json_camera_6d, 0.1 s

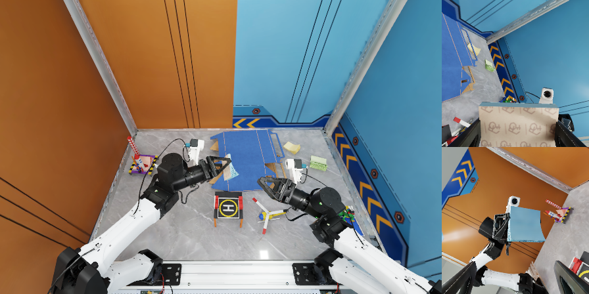R 132 110 654, -89 -43 17, 8 21 97, 89. L 11 59 696, 89 -29 36, 27 -31 -91, 75. Camera 875, -1 -65 -76
{"right": {"position": [0.132, 0.110, 0.654], "rotation": [0.451, -0.879, 0.156, 0.082, 0.215, 0.973], "gripper": 0.089}, "left": {"position": [0.011, 0.059, 0.696], "rotation": [-0.372, -0.908, 0.194, 0.272, -0.306, -0.912], "gripper": 0.075}}

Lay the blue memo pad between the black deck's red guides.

{"right": {"position": [0.133, 0.102, 0.642], "rotation": [0.493, -0.857, 0.151, 0.018, 0.184, 0.983], "gripper": 0.090}, "left": {"position": [0.028, 0.034, 0.659], "rotation": [-0.333, -0.931, 0.151, 0.103, -0.195, -0.975], "gripper": 0.073}}
